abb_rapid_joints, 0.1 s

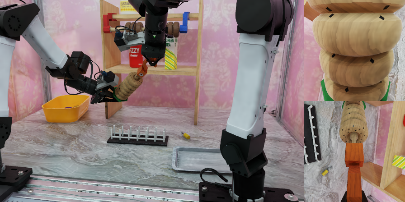R joints 51 85 88 -56 24 -52, 291 -60 278, 65 16 -74, 75 3 66, 13. L joints -12 105 58 10 44 75, 420 98 124, 41 -80 -44, -75 -3 -66, 20. Camera -508 -185 358, 96 15 -25, 16 -99 0
T_ROB_R: MoveAbsJ [50.8,85.3,87.9,-56.3,23.6,-52.2], vmax, fine, tool0;
T_ROB_R: g_MoveTo 13.1;
T_ROB_L: MoveAbsJ [-11.6,105.0,57.9,9.7,44.0,75.1], vmax, fine, tool0;
T_ROB_L: g_MoveTo 19.7;

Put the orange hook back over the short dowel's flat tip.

T_ROB_R: MoveAbsJ [50.8,87.2,88.1,-54.6,23.6,-52.2], vmax, fine, tool0;
T_ROB_R: g_MoveTo 0.0;
T_ROB_L: MoveAbsJ [-11.5,105.0,57.9,9.8,44.0,74.9], vmax, fine, tool0;
T_ROB_L: g_MoveTo 7.7;
